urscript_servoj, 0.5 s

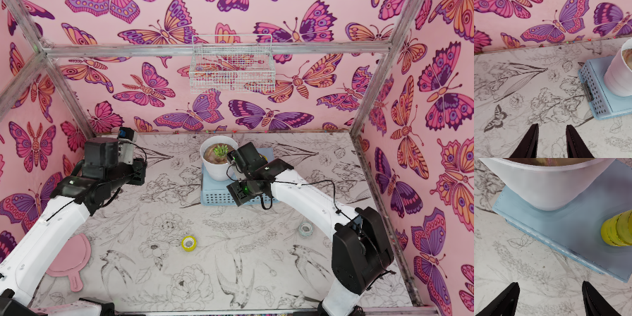R joints 35 97 80 -45 5 1, 351 -76 155, 43 21 -88, 52 -85 5, 68. L joints -13 73 67 -31 -2 -1, 379 228 258, 78 -14 -61, -18 -98 0, 30. Camera -125 -51 892, 63 -1 -77, -2 -100 0
servoj([0.6041, 1.6923, 1.3972, -0.7814, 0.0799, 0.0194]) # right
rq_move(68) # right
servoj([-0.2194, 1.2724, 1.1695, -0.5435, -0.0357, -0.0236]) # left
rq_move(172) # left

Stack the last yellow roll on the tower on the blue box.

servoj([0.7572, 1.6956, 1.3012, -0.6533, 0.0765, 0.0518]) # right
rq_move(66) # right
rq_move(171) # left
